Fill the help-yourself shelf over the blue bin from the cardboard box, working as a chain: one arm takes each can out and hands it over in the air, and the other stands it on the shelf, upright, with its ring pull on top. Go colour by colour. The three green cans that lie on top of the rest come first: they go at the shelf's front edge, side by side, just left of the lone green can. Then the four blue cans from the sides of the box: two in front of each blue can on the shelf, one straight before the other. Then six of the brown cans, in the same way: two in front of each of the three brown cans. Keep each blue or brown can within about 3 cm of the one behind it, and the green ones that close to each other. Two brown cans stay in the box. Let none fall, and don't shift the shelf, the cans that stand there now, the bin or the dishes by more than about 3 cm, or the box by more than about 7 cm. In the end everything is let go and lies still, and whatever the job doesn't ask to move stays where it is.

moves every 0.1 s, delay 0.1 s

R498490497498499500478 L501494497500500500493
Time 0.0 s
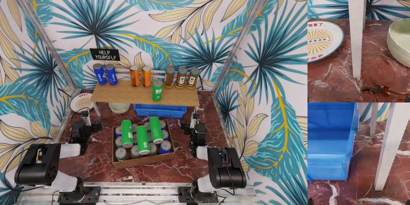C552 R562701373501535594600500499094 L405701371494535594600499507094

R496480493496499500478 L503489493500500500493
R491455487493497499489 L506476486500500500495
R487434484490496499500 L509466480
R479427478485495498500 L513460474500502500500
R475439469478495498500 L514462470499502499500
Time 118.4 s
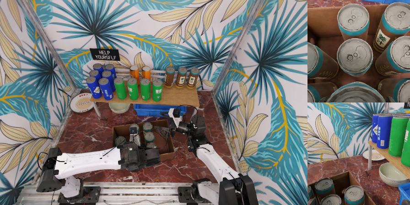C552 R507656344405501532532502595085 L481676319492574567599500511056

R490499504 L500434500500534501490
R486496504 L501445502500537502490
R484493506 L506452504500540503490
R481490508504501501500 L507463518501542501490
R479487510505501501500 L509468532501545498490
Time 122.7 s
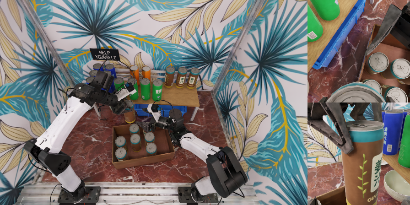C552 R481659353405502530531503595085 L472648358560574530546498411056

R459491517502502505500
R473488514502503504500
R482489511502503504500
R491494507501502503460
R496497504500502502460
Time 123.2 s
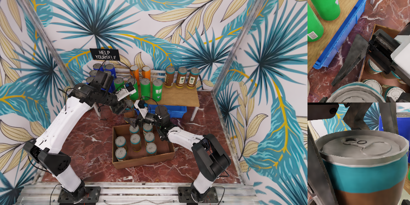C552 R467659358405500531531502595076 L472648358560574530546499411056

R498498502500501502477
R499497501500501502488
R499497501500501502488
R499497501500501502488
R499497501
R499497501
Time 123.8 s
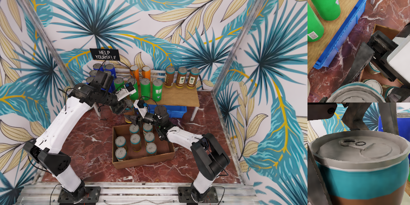C552 R467659358405499531531502595056 L472648358560574530546499411056

R499497501
R500497501
R500498501 L501500500500500500520
R500498501 L501500500500500499520
R501498501 L501501500499501500515
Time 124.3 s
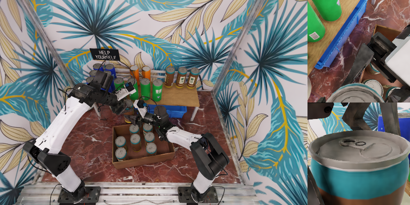C552 R466659359405499532532504595056 L472647359560573532546500411067

R502493498503499501490 L499507498497500501500
R502489496505498501490 L498511499495500503500
R502489496505498501490 L498511499496500503500
R502490496505498501490 L498511499496500503500
R501490496504498501490 L499509500496500502500
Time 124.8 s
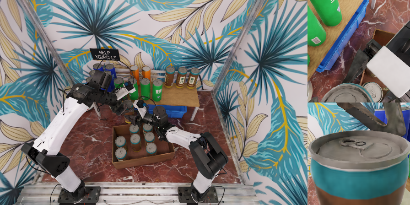C552 R466661359406501534534506594056 L472645358562572532546501411075

R501490496504498501490 L491505498497500502500
R501490497503499501490 L484499494
R501490498503499501490 L474492484500496501500
R501491498 L465487476501491500500
R512491503501503501490 L477496471502482500495
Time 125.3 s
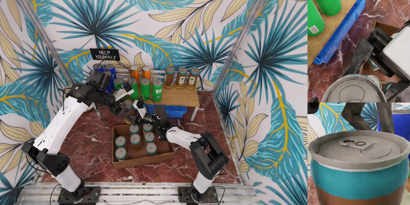C552 R466660358405500532532504595056 L468648357559575530548497412075

R522492508501507501490 L492506474502474500495
R544490516500513500490 L506518483502467501500
R561492521498519499490 L512523495502462501500
R573494525496522498490 L509523504504457500500
R577497528495524497490 L506520506505454499500
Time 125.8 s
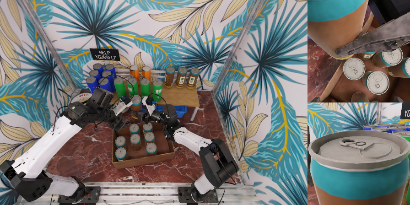C552 R483649363411494545545499589056 L470657341544580541571497430071

R576502529493525496490 L504516505507453498500
R575508529491525496490 L503514503508453498500
R574512531489525496490 L502516503507452498500
R575514533489525497490 L501522502506452499500
R569515544489525497490 L499529501505454501500
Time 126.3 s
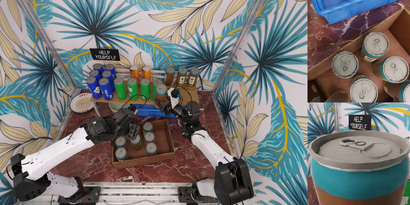C552 R512641372427493568569497573056 L476665337523580556593498464071

R562512554490525498490 L496530499505456502500
R541509566492522499490 L492527501506462501500
R524512575493520499490 L489524504507468500500
R506522576493516499490 L486521506507475500500
R495529572493513500490 L486521506507481502500
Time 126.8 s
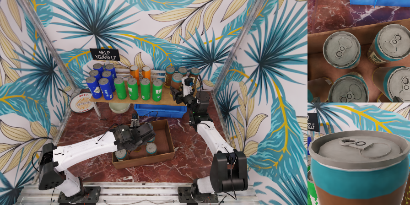C552 R531639394449497586586498551056 L480679335498581559600499505071

R490531556494509500490 L486516504506487504500
R490528543496506500490 L489510504505492504500
R494524531498505500490 L490502504505495504500
R496519527500504500490 L490500505505496504500
R497512520501503500490 L490500504505497505500
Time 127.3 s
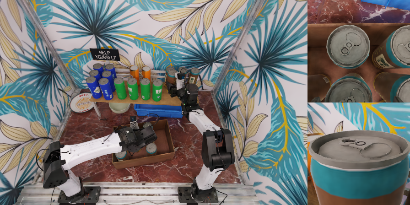C552 R527651412455504589590501545056 L480684335493580559599496517071

R497506514502502501490 L490500504505497505500
R498501510502502501490 L490501504504498505500
R498498509503502501490 L493501502503499504500
R498500509 L495500501502499503500
R498501509 L498500500
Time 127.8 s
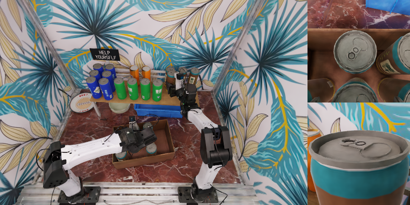C552 R527652413456504590590501544056 L477684336489578562598499519071

R498502507 L499500500
R499503505
R500502502
hold
hold
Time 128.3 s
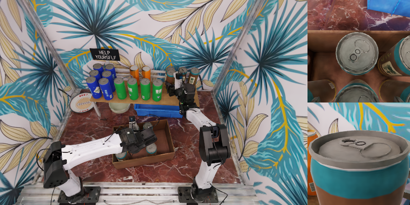C552 R526653415457503590591500543056 L477684336487577563598500519071

hold
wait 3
R499508497 L504505501500501498500
R498516494 L506511501501501496500
R499524494 L506517501501501496500
R499534495 L505520501501501497500
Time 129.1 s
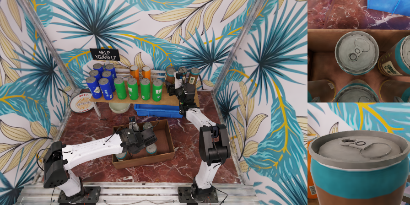C552 R526652415457500590590499543056 L477686336487577563598500519071

R500537497496500500490 L505517501
R500535498496500499490 L504515501500501498500
R501527497496500500490 L502514500
R501520496497500500490 L500513499499501500500
R501516496 L500510499
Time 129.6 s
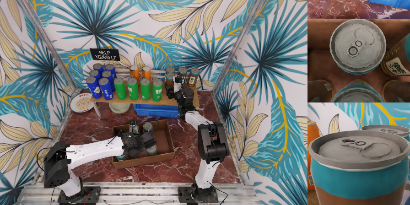C552 R526658415457500590590500543056 L477692336488577563598500519071

R501516496497500500490 L501507499
R501519496496500499490 L502504500
R501520496495500499490 L502504500
R501518497495500499514 L502504500
R501511498497500499513 L502504500
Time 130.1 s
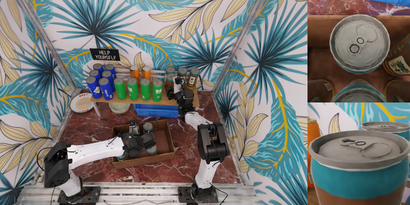C552 R526659414457499590590499543057 L476693336487577563598500519071

R500512499496500499510 L501504499
R500518499493500499500 L501503499
R500519499493500499500 L501502499
R500518500493500499500
R500514500494500499500
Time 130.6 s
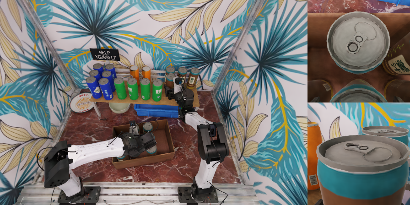C552 R526659414457497590590499543068 L477694336488577563598500519071

R500511500495500499500
R500507500497500500500
R500503500
hold
hold
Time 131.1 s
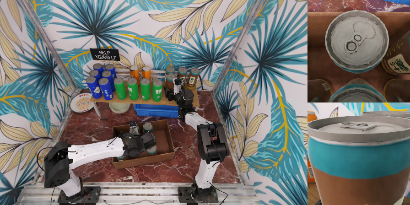C552 R526662413457502590590500543068 L477694336488577562598500519071

hold
hold
R503499495 L500500500500499500474
R505499489 L500500500500499500474
R510497478 L500500500500499500486
R514487469503500500500 L499500500500500501489
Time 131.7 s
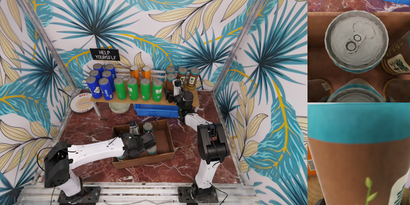C552 R526666412457506590590502543068 L477694336489577562598500519056

R518478463506499500500 L499477500500500501489
R520475461507499501500 L499454500500500501489
R518478456507495501500 L499455500
R515481451506492501500 L500462503503499498490
R507480446506486501500 L497478502504499498490
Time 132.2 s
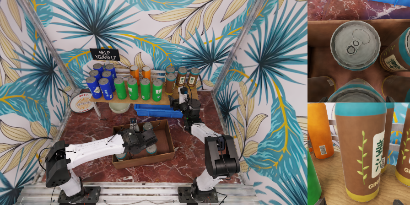C552 R535665394456507590590502543068 L478687335488579560598501518056

R499479443506481501500 L496484501503499499490
R486480443505476500517 L499484503504499497490
R477485443503472500517 L501483504505499497490
R470490446501469500509 L502472504505503496490
R467495448499468499500 L502461504505506496490
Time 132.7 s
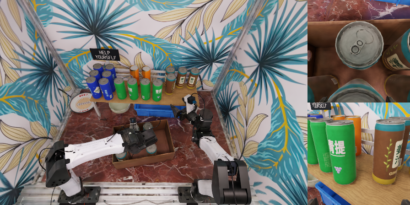C552 R532656372436499577577500564084 L477687335486580559598504518056

R465498450497468499500 L502440504504515496490
R465499450497468499500 L501426503503522497490
R460500452497469499500 L501425502502529498490
R454502455497470499500 L499432501502534500490
R450504465497476499500 L500445501501537502490
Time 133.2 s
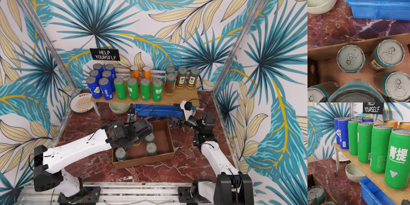C552 R521653357414499552552499586084 L477664335502578563600499498056

R452505475497482499500 L504453501500540503490
R455505489498489499500 L506462510500543501490
R457506501498495499500 L506468517501545499490
R459505511 L504477528502547497490
R461499516502503500500 L507481535503549495490
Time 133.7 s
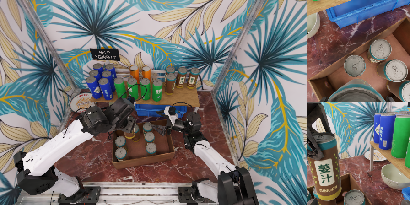C552 R501657346404502529529504596084 L472652340522581554591502458056

R469493517504504501500 L511483539504551493490
R477491516505504501500 L517487541505552492490
R488489514505504501500 L520492532505547492490
R494488511505503501500 L521491521504541491490
R497489509505502501500 L521488507505530490490
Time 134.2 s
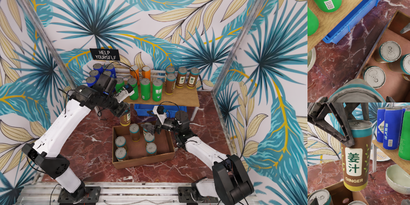C552 R490659348405504530530505595084 L466651357542583536565500424056

R498490507505502501500 L521484500505521490490
R497490506505501501500 L519485497505514490490
R497491506504501501500 L517485499504510490490
R498492505504500501500 L516485502504508490490
R499495503 L516485503504507490490
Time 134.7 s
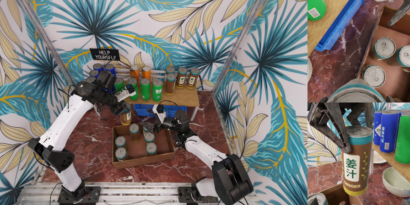C552 R490657350405502532532503595084 L468651357548583528551500414056

R499498501 L515486503504506491490
L513489504504505492490
L510493504503503494490
L507496503502502496490
L503498502
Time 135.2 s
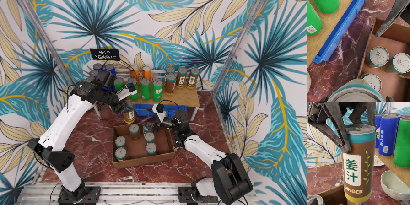C552 R489656351405501532532501595084 L471648358556578528546499411056

L501501500
L499502500
L499502500
L499502500
L499502500
L499502499
L499502499
L499503500
L499503500
L499502500
L499502500
L499502500
L499502500
L499502500
R490501503 L499502500
R480502507501500501500 L499502499
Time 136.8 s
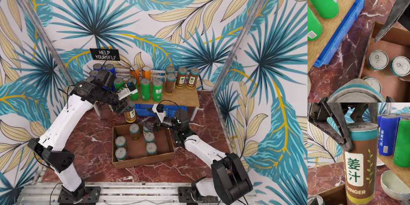C552 R489656351405501532532501595084 L472647358557577528545499411056

R464502513 L499502499
R455501519502502502500
R457497520502503503500
R464494519502504503500
R477493516502504502500
